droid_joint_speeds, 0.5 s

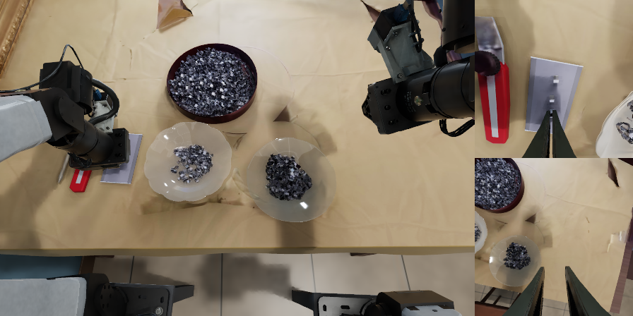R joints 4 73 67 -55 -2 -15, 309 -198 193, 47 8 -88, 32 -94 8, 32. L joints 9 90 47 -37 1 0, 278 271 24, 17 1 -99, 15 -99 1, 5. Camera 59 1 549, 40 3 -92, 4 -100 -2

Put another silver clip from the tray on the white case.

[0.00, 0.00, 0.00, 0.00, 0.00, 0.00, 0.66, 0.00, 0.00, 0.00, 0.00, 0.00, 0.00, 0.96]
